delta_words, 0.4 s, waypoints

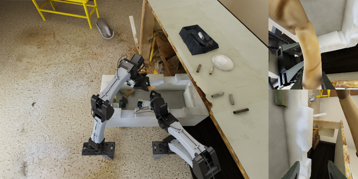R 123 809 450, -14 36 92, -6 -93 36, 50. L 87 743 461, 62 78 -13, 32 -10 94, 30. Camera 1181, 0 86 52, 100 0 0

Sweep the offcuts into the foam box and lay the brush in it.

R left 130 up 17 near 29 tipaway 10 ccw 37 tipright 14 open 1 L right 0 tipaway 0 close 19
